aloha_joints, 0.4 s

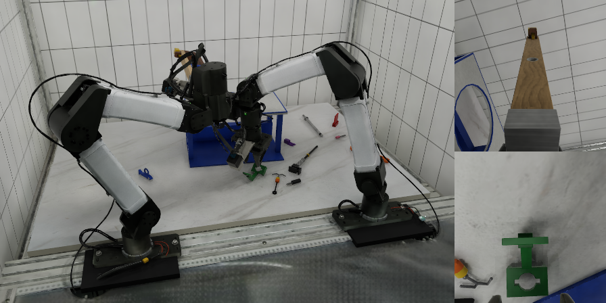R joints 51 110 83 -62 11 -84, 250 -46 66, 15 -11 -98, 71 70 3, 38. L joints -66 65 41 27 -67 -74, 261 93 318, 100 0 1, -1 -24 97, 24. Camera -759 259 685, 85 -19 -49, -22 -98 0
[-1.151, 1.130, 0.715, 0.466, -1.164, -1.285, 0.26, 0.893, 1.920, 1.446, -1.086, 0.188, -1.461, 0.42]

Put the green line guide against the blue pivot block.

[-1.155, 1.139, 0.713, 0.459, -1.172, -1.278, 0.00, 0.900, 1.939, 1.458, -1.101, 0.194, -1.459, 0.43]
